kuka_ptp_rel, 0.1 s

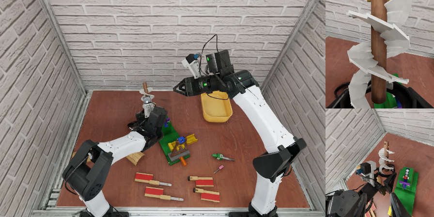R joints 29 110 130 -58 -30 11, 397 4 382, 36 77 -53, 64 -62 -46, 38. L joints -36 96 58 9 -41 -26, 434 126 193, 92 14 -37, 19 -97 11, 79. Camera -131 70 901, 63 0 -77, 0 -100 0

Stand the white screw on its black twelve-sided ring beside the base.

R: GRIP(35.8)
L: PTP_REL {A1 -1.33, A2 -0.74, A3 -0.60, A4 1.46, A5 -1.05, A6 2.73}
L: GRIP(37.0)
